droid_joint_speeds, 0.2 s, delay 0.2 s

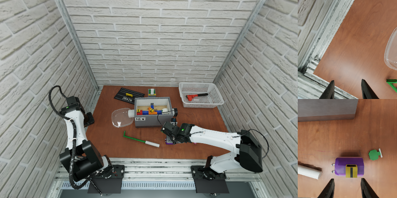R joints 60 81 53 -49 18 58, 183 -94 99, 36 2 -93, 0 -100 -2, 42. L joints 31 75 68 -66 0 0, 232 447 184, 25 16 -96, 52 -85 0, 42. Camera -140 71 865, 65 -1 -76, 0 -100 2

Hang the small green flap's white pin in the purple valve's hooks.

[-0.43, -0.26, 0.01, -0.07, -0.13, -0.37, 0.55, -0.77, 0.39, 0.54, -0.08, 0.04, 0.05, 0.60]
